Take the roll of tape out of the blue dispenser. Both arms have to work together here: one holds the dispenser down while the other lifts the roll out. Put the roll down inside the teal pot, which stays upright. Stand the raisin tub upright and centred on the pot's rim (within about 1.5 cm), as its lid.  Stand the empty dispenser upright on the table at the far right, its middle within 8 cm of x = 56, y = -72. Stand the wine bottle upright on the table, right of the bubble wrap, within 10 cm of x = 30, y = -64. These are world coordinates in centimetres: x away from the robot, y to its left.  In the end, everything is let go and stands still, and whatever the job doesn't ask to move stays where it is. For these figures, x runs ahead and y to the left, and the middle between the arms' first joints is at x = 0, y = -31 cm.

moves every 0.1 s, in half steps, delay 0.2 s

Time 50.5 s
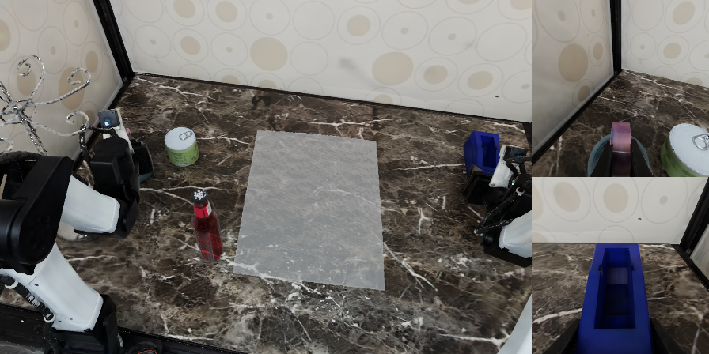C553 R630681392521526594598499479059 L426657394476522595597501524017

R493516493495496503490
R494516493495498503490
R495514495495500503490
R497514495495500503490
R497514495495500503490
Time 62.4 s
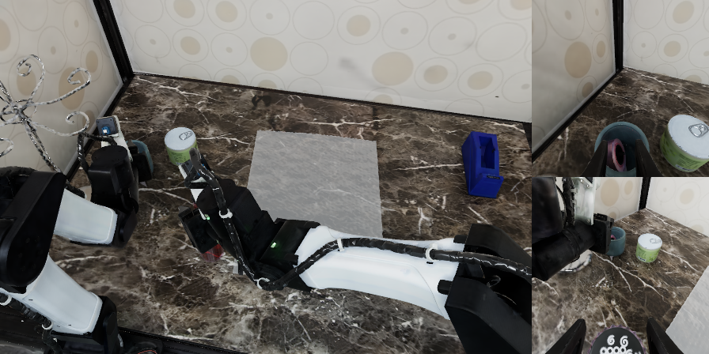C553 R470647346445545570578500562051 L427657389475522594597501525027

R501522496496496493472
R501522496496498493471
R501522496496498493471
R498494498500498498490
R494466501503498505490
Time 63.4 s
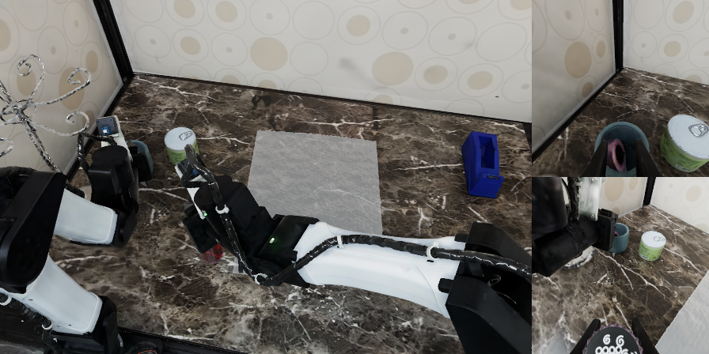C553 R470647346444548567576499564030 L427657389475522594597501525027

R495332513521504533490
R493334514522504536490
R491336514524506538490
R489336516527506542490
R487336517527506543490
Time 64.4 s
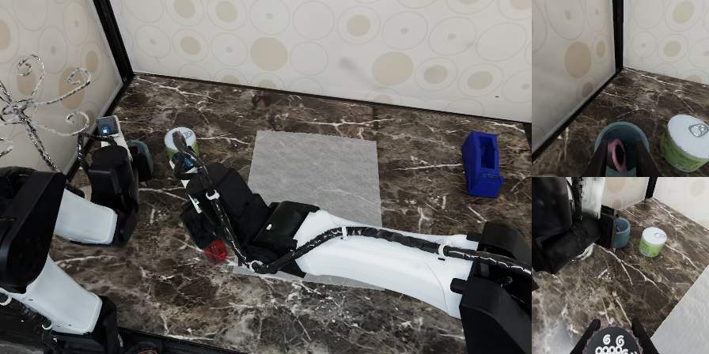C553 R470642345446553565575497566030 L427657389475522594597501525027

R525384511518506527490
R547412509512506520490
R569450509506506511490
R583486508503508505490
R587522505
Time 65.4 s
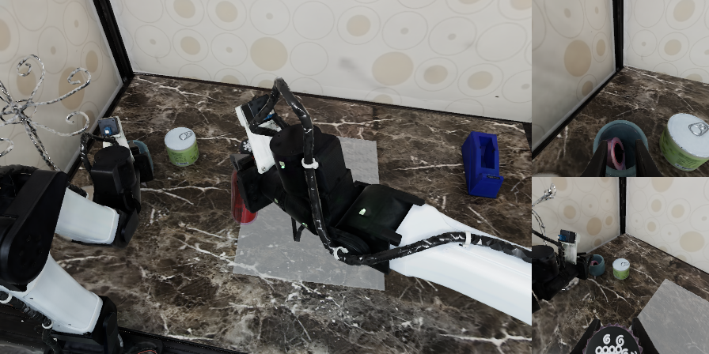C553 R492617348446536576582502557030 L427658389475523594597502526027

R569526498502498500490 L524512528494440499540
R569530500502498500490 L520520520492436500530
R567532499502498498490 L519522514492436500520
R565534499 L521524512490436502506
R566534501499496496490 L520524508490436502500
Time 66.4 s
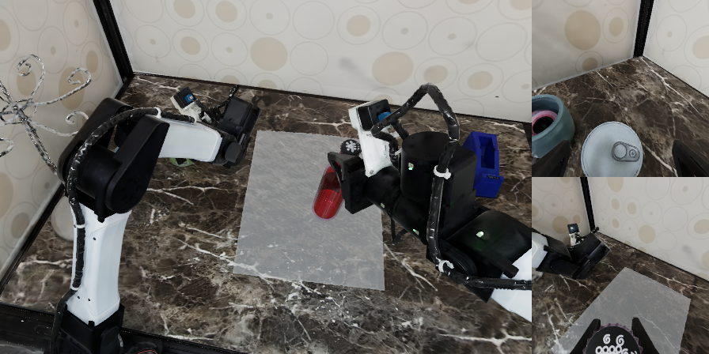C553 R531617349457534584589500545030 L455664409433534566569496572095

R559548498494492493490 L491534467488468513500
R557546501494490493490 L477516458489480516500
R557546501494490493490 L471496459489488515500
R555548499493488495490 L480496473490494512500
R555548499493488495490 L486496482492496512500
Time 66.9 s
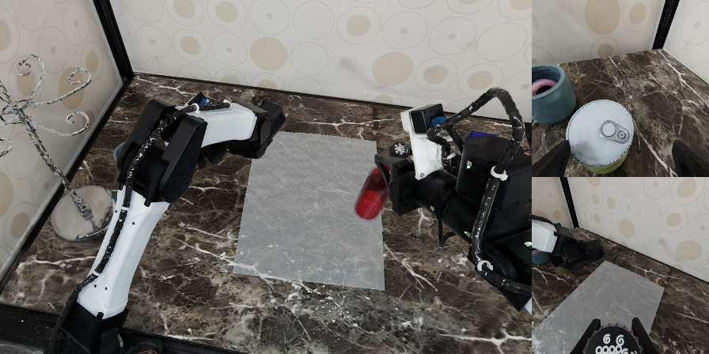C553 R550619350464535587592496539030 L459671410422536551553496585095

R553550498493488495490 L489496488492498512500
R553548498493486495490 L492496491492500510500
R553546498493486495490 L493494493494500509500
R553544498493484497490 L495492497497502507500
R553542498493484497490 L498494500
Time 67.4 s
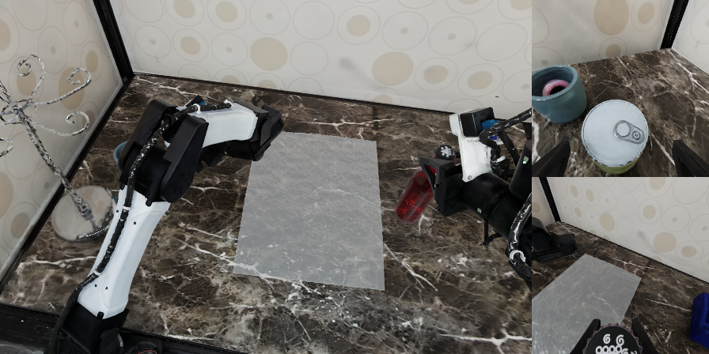C553 R569621350471537589594493533030 L457671407420536547551500586095

R551542500494484499490 L498496502
R549542502492484500490
R550544506492482502490
R553540508492482502490
R549540509496482503490
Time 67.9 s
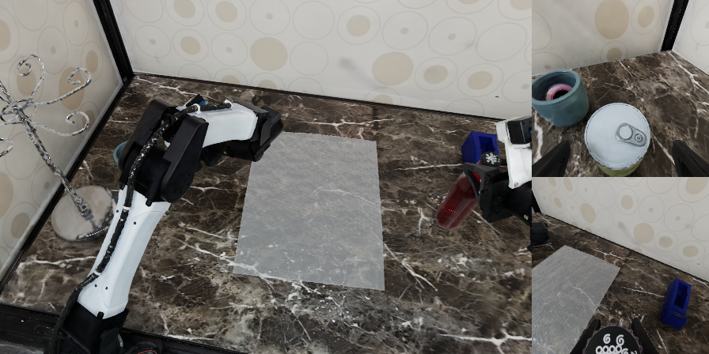C553 R587624349478539589596490528030 L457670407419534548551502586095

R547544509498482502490
R522560508499480506490
R500574508501478506490
R479582506498478511490 L500496500
R470588502495478515490 L500496500
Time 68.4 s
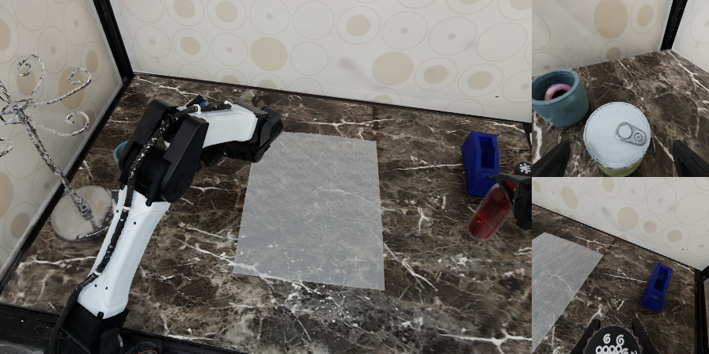C553 R602631349483543589596488524030 L457671407419534548552502586095

R470584502491480518490 L500496500
R472564502495482515490 L500494500
R472558502495482515490 L500494500
R471554500495482515490 L500496500
R471558498491482518490 L500496500
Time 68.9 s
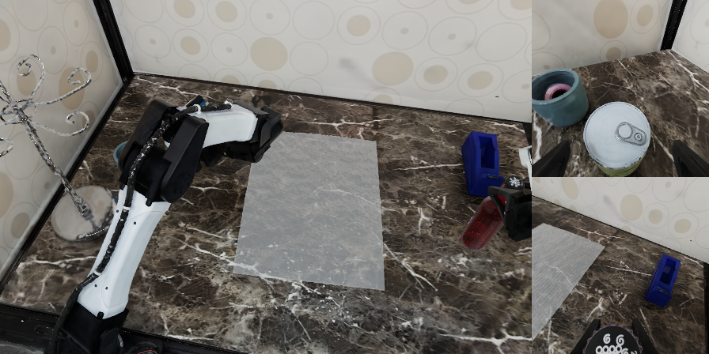C553 R602639349481545587596490526030 L457671407419534548552502586095

R469562496489482518490 L500496500
R468564494489482518490 L500496500
R466566493490482520490 L500496500
R467566490488484521490 L500496500
R466560493490484520490 L500496500
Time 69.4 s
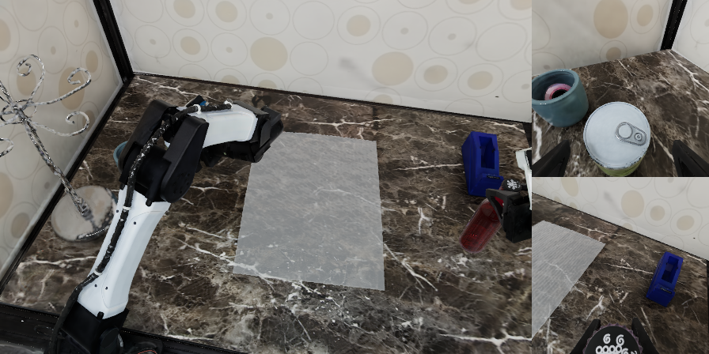C553 R602642349480547586596491527030 L457671407419534548552502586095

R468550494491484518490
R468546494493484518490
R470546494493484518490
R470546494493484518490
R470546494493484518490
R470540494493484518490
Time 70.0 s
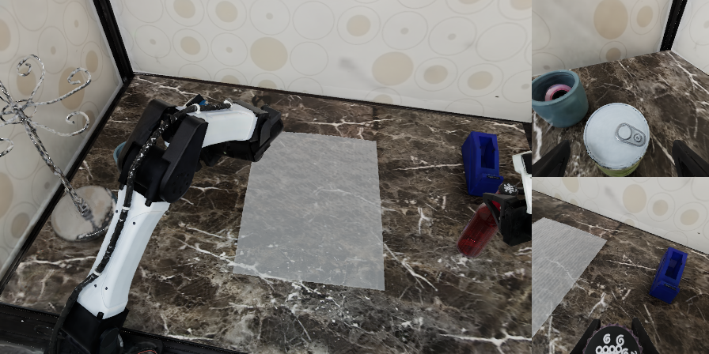C553 R602644349479548585596493527030 L457670407419534548552502586095

R474522495496488513490
R480522490494492511490
R484522489492496510490
R489522488491498508490
R494522489489500506490
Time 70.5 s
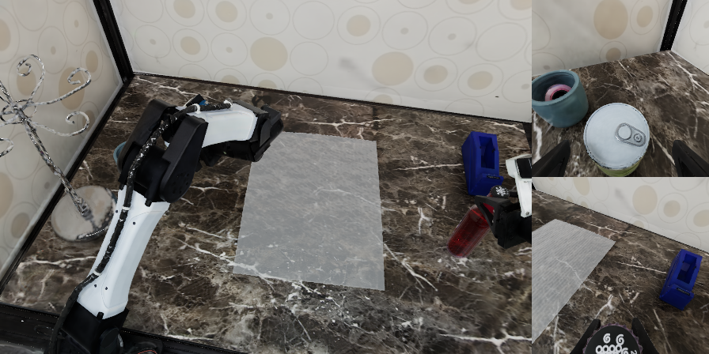C553 R599647349472546584594496533030 L457670407419534548552502586095

R496522491489502506490
R496520491489502506490
R498520490489502506490
R498520490491502504490
R498520490491502504490
R496520493491502504490
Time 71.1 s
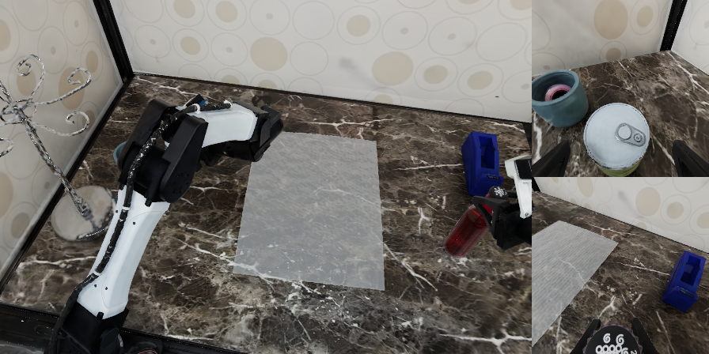C553 R599647349470545584594497535030 L457670407419534548552502586095

R498518492491502504490
R498516492493502504490
R499516494493502504490
R499516494493502504490
R499516494493502504490
R499516494493502504490
R499516494493502504490
R499516494493502504490
R499516494493502504490
R499516494493502504490
R499516494493502504490
R499516494493502504540 L486516503
R499516494493502504540 L475530507
R499512496494502501538 L464544513
R508476511509502494508 L462546524
R509464516516500491500 L469542531505500497500
R510464518516500491500 L476540533507502496500
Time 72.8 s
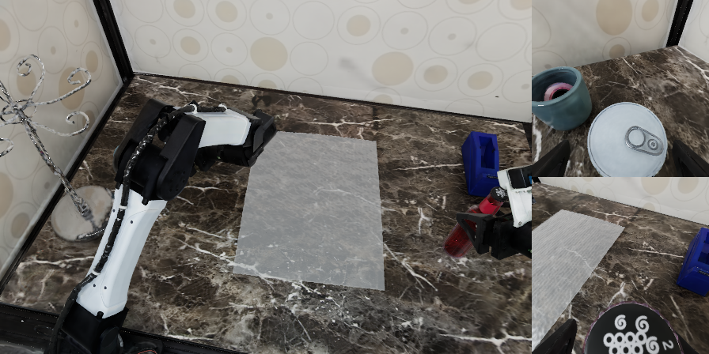C553 R597654346468552579594507534073 L452675407418534546551505586095

R515454501516500491500 L489528527507502496500
R521446483516500491500 L497524517
R526438466514498491500 L504516511
R526438456513496493500 L504516507
R518442456511492494500 L503516504500502502460
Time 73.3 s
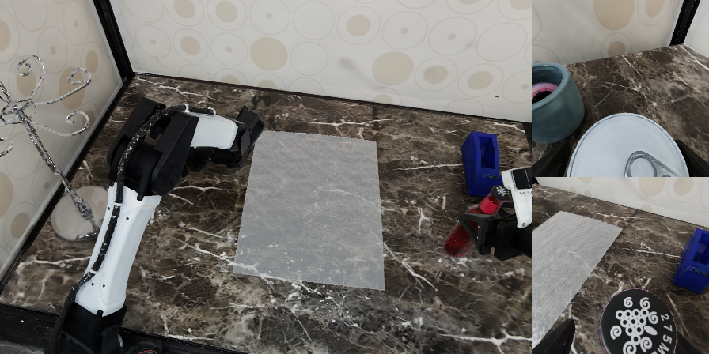C553 R598651344470552580595505532075 L448679410419534547550502586095

R507448456509490496500 L503516504498502502460
R498460472509488496500 L500516502498502502460
R493468487509488496500 L500516500498502502460
R491474498509490496500 L500516498498500502460
R496472503511492496500 L499516496496500501460
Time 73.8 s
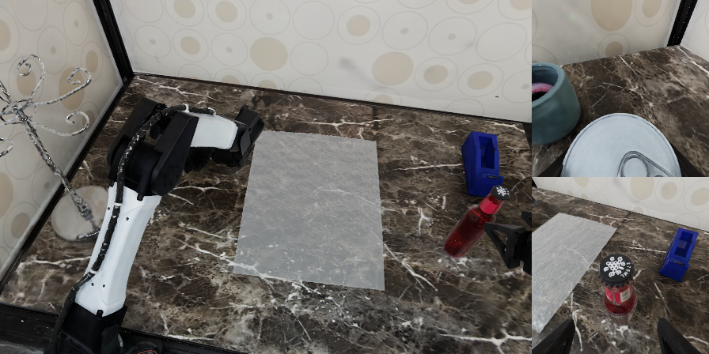C553 R603646336473551581595504530075 L448679411419534548551501586073

R499470504513492493500 L502490500499500504490
R499470506513494493500 L503464505502500510490
R501472506511494494500 L506438507504500509490
R501482504507498496500 L504412507506500507490
R503490504 L502386510509500506490
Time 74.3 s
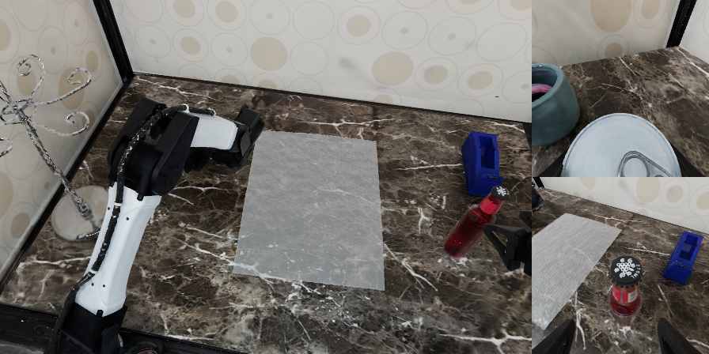C553 R602644335469550581594503533075 L448679411419533548551501586073

L502366510515500503490
L502344508518502500490
L502356508522502500490
L501356504522504500490
L494366493518512500490
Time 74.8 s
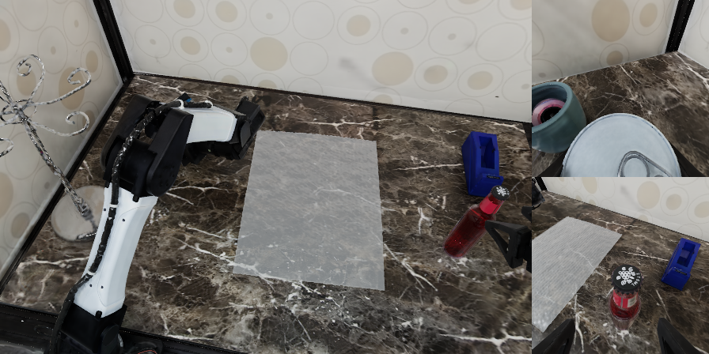C553 R602642336469548582594501535075 L448671411419533548552504585073

L486366482515518503490
L473366479516526501490
L471366486520534498490
L460390486522538498490
L453410487522538498490
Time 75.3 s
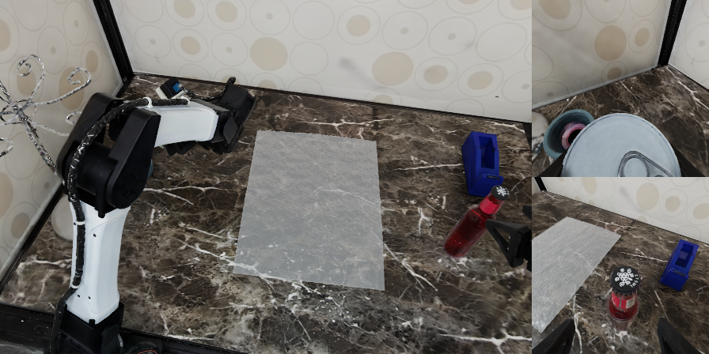C553 R602642336469548582594500535075 L445657405424533556561506579073

L455434489520540496490
L461448489520542496490
L458448506521542494490
L458442523523540493490
L475430536527532493490
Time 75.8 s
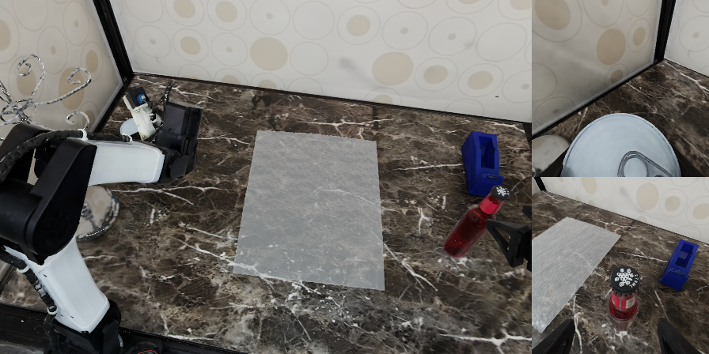C553 R602642336469548582594500535075 L433655396436535568575510565073

L492436540529526492490
L502444540529522492490
L501454536527518491490
L498462529525510491490
L503466524523506491490
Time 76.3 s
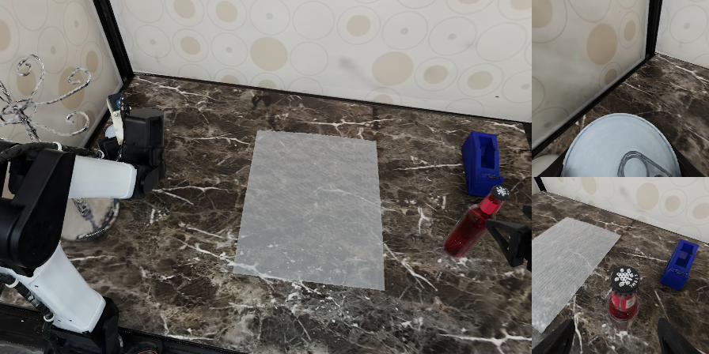C553 R602642336469548582594501534075 L424658397449538577585510551073

L508468521521506492490
L506464519521504492490
L504464518521502492490
L503468516519500492490
L503472514519500492490
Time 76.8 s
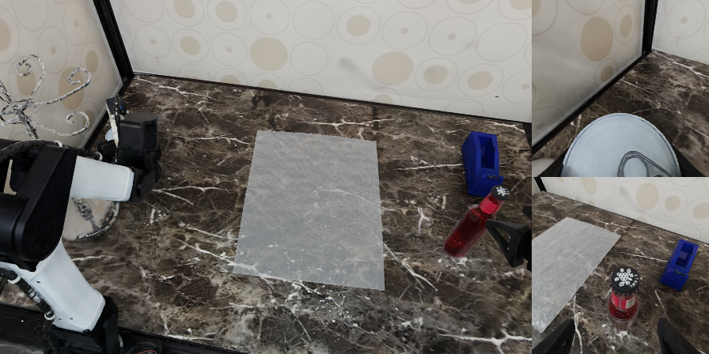C553 R602642336469548582594501534075 L424661397452540578587509548073

L503472514517500493490
L503472514517500493490
L503472514515500493490
L503472514515500493490
L502472512515500493490
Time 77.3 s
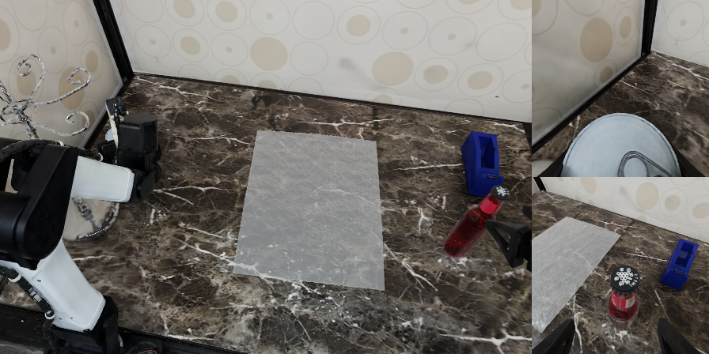C553 R602642336470548582594501534075 L424661397453539579587508548073

L502472512515500493490
L502474512515500493490
L502474512513500493490
L502474510511500496490
L500478508510500498490
L499478506508500498490
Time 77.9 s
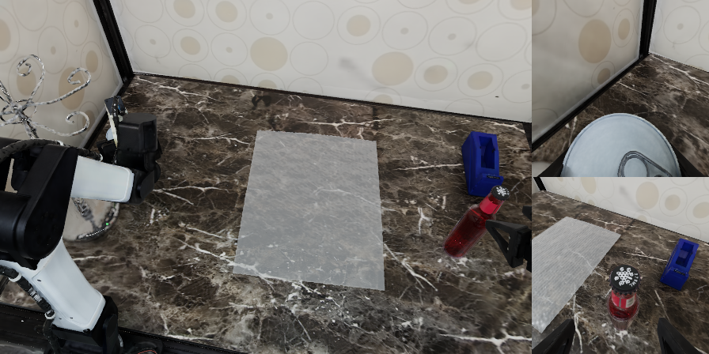C553 R602642336470548582594501534075 L424661398454538580588505548073

L499482504506500499490
L500486502
L500488502
L500488502
L500490502
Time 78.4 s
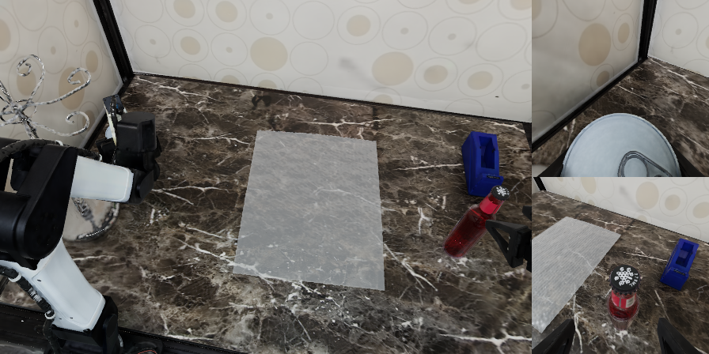C553 R602642336470548582594501534075 L424660399454536581588503548073

L500494502
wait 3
L500506502
L498514502
L498522502
L498534500
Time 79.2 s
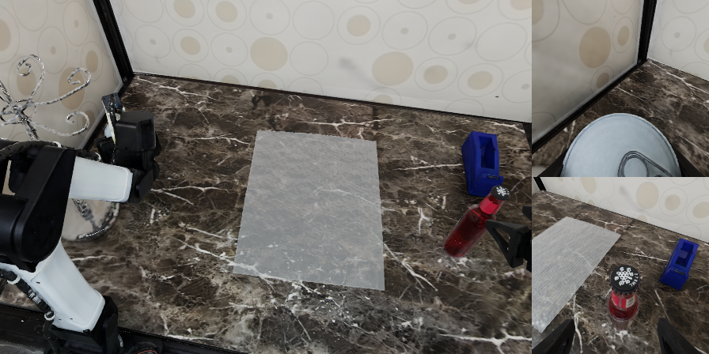C553 R602642336470548582594501534075 L424658399454535582588502548073

L500538498
L501538494494500501490
L500534492492500502490
L498532490492500502490
L498536490490500502523
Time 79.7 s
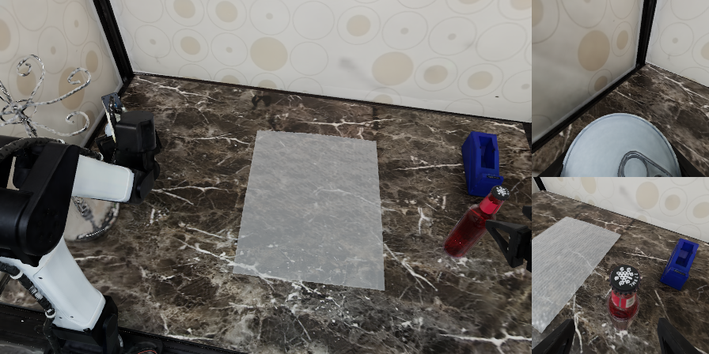C553 R602642336470548582594501534075 L424658400455533583588499548073

L500536490490500502523
L500532490492500502521
L498534488490500502500
L498528488490500502500
L499518494492500502500
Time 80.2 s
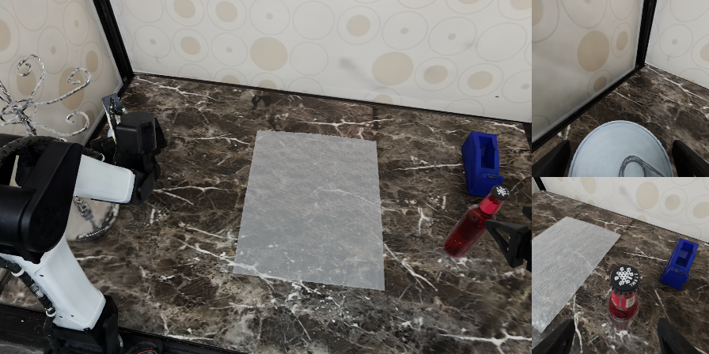C553 R602642336470548582594501534075 L424659400455532583588499548095

L505490487
L512470477
L521454461
L527442450
L521462451
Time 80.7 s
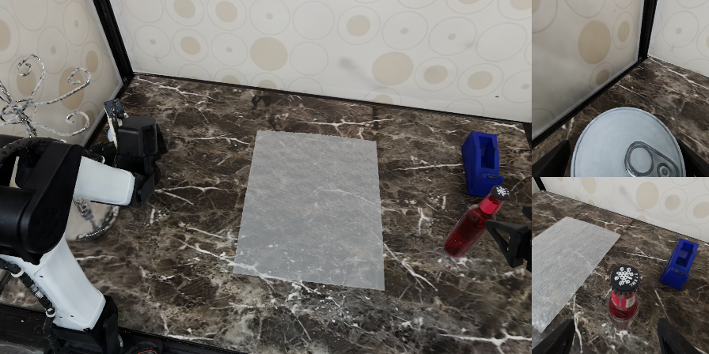C553 R602642336470548582594501534075 L425660398455535582588502548095

L510486459494496501500
L502500467492494502500
L502500471495496503500
L505490474
L505486476
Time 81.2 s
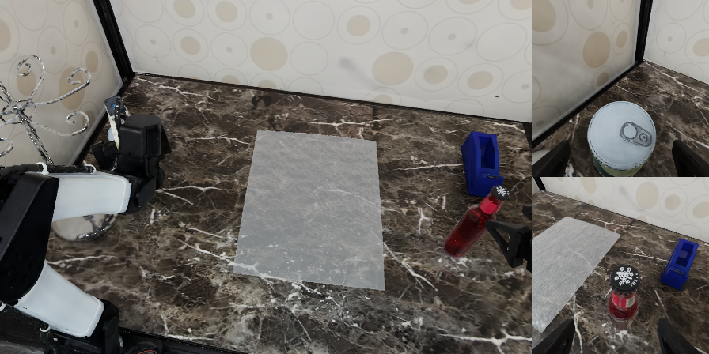C553 R602642336470548582594501534075 L429654392455535582588501548095

L504484481
L501488485
L498492488
L496494491
L498494492
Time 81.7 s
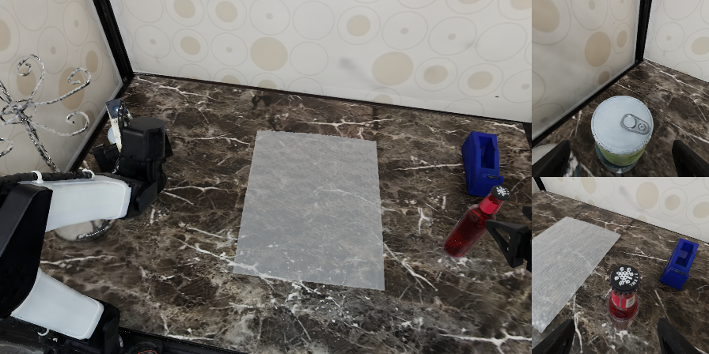C553 R602642336470548582594501534075 L430653389455535582588502548095

L498492492
L499492494
L499496496
hold
hold
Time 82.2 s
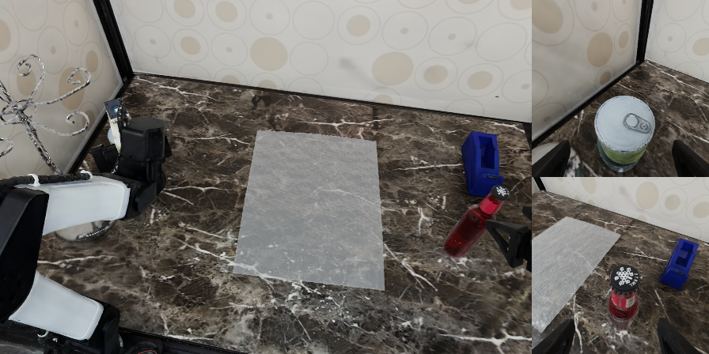C553 R602642336470548582594501534075 L430652388454535582587502548095

hold
hold
hold
hold
hold
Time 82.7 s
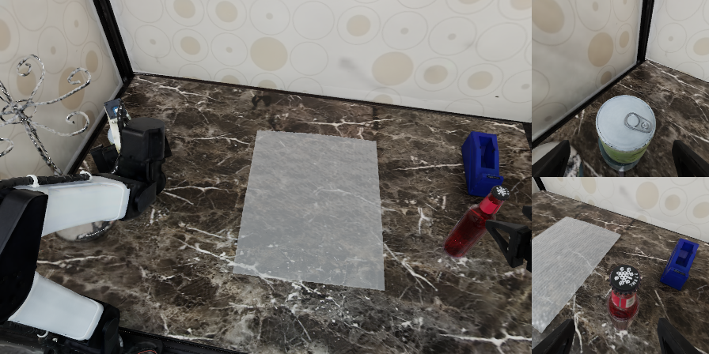C553 R602642336470548582594501534075 L430652388454535582587502549095

hold
hold
hold
hold
hold
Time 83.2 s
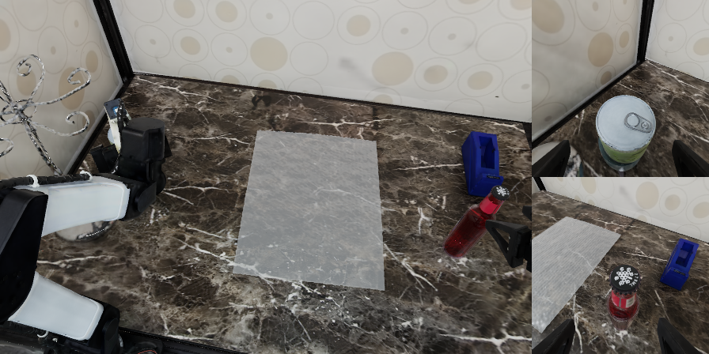C553 R602642336470548582594501534075 L430652388454535582587502549095

hold
hold
hold
hold
hold
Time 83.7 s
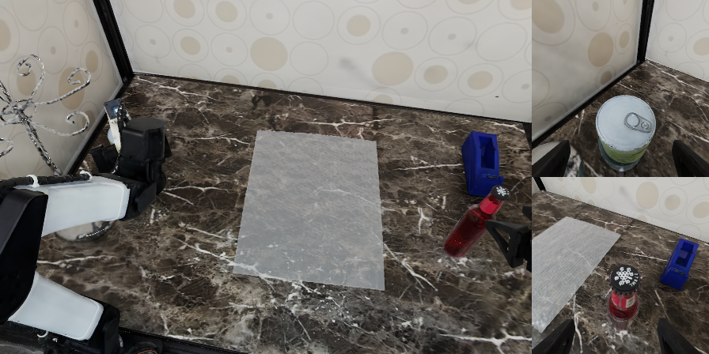C553 R602642336470548582594501534075 L430652388454535582587502549095

done
